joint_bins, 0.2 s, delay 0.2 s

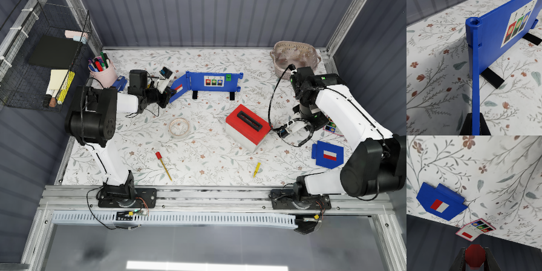R joints 10 76 62 -74 23 -105, 225 -335 135, 10 -37 -92, 92 40 -6, 16. L joints -6 104 48 18 34 23, 428 165 67, 59 -62 -51, -73 -69 0, 4. Camera -196 23 840, 47 2 -88, 1 -100 -1

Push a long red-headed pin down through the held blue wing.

139 139 147 147 117 156 0 128 128 128 128 128 128 0
